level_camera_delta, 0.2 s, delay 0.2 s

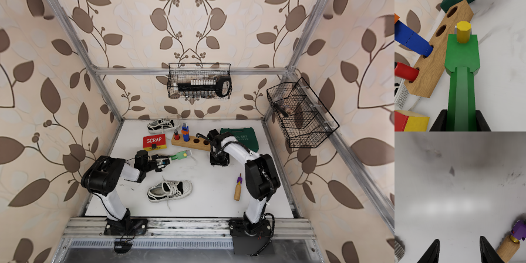R 111 819 421, 1 100 0, 100 -1 -9, 46. L -191 860 484, 70 43 57, 26 59 -76, 28. Camera 912, -1 77 63, 100 1 0

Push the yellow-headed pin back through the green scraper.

R561497470501513502501 L462502486477491491472
